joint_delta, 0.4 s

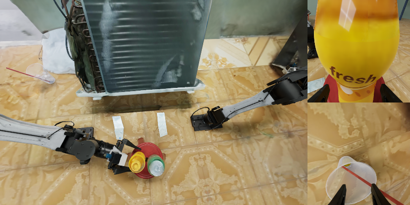R joints -75 109 95 -57 0 -59, 110 -816 142, 8 -32 -94, -30 -91 28, 41. L joints -112 66 20 35 1 -1, -142 53 181, -39 -90 -19, -92 39 1, 78. Camera -82 7 696, 32 -11 -94, -12 -99 7

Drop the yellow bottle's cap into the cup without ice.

R500488547439503499501 L498381527310498500501
